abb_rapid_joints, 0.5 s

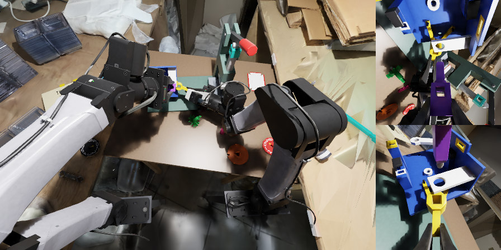R joints 13 116 37 69 -40 -48, 405 -22 91, 60 79 -12, 65 -39 65, 10. L joints -24 77 62 -28 14 -98, 341 43 198, 55 -50 -68, 70 -17 69, 24. Camera 32 10 599, 41 -4 -91, -6 -100 1
T_ROB_R: MoveAbsJ [13.3,115.6,37.3,68.9,-39.9,-48.5], vmax, fine, tool0;
T_ROB_R: g_MoveTo 9.8;
T_ROB_L: MoveAbsJ [-23.6,77.2,62.2,-28.1,14.2,-97.7], vmax, fine, tool0;
T_ROB_L: g_MoveTo 23.9;

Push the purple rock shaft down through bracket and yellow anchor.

T_ROB_R: MoveAbsJ [13.3,111.9,45.4,46.3,-45.1,-59.6], vmax, fine, tool0;
T_ROB_R: g_MoveTo 0.0;
T_ROB_L: g_MoveTo 0.0;
